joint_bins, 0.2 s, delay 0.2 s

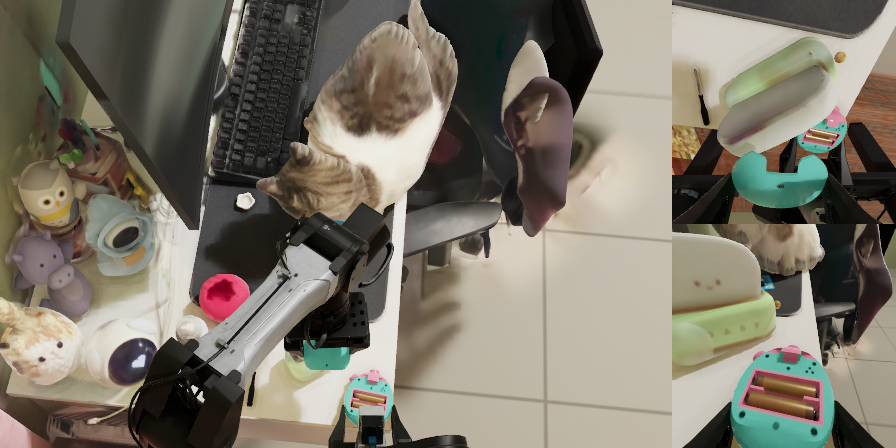R joints 91 117 33 -29 73 114, 159 -51 13, 96 -10 -28, -11 -99 -1, 69. L joints -42 110 93 -82 6 -38, 231 1 124, -18 2 -98, -7 -100 -1, 64. Camera -115 27 1219, 43 -5 -90, -11 -99 0

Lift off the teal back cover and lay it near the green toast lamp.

128 128 128 128 128 128 170 143 132 129 132 126 138 164
